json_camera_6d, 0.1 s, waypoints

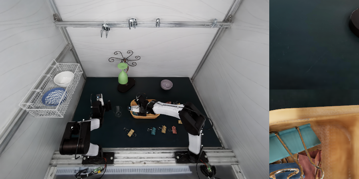R 38 167 934, -26 20 94, 7 -97 23, 10. L -253 105 924, -6 -42 90, 99 -11 1, 88. Camera 880, 1 -64 -77
{"right": {"position": [0.038, 0.167, 0.934], "rotation": [-0.964, -0.122, -0.238, 0.067, -0.972, 0.226], "gripper": 0.010}, "left": {"position": [-0.253, 0.105, 0.924], "rotation": [-0.098, -0.898, -0.428, 0.993, -0.115, 0.013], "gripper": 0.088}}

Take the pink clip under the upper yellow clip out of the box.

{"right": {"position": [0.040, 0.168, 0.935], "rotation": [-0.963, -0.116, -0.245, 0.057, -0.970, 0.237], "gripper": 0.000}, "left": {"position": [-0.253, 0.105, 0.924], "rotation": [-0.098, -0.898, -0.429, 0.993, -0.114, 0.013], "gripper": 0.088}}
